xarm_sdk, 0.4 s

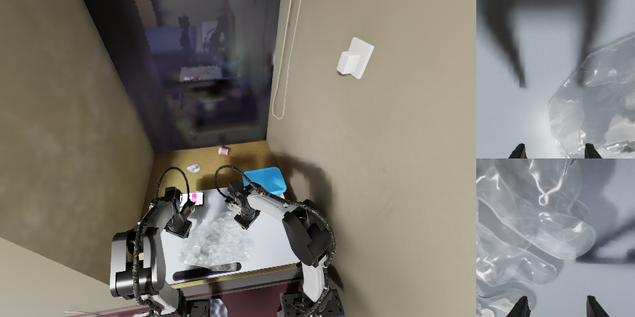R 299 -28 52, 1 1 -100, 72 -69 0, 45. L 274 248 47, -1 -2 -100, -42 -91 2, 45. Camera -56 29 877, 66 -4 -75, -6 -100 0
right.set_servo_cartesian([299.3, -28.0, 52.0, -179.9, -0.9, 46.1])
right.set_gripper_position(413)
left.set_servo_cartesian([273.7, 248.3, 46.8, 178.6, -0.1, -24.9])
left.set_gripper_position(407)

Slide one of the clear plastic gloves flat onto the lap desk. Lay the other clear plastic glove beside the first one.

right.set_servo_cartesian([293.5, -28.9, 46.9, -178.9, 0.7, 46.8])
right.set_gripper_position(406)
left.set_servo_cartesian([270.9, 248.4, 45.9, 178.4, 0.6, -24.8])
left.set_gripper_position(404)
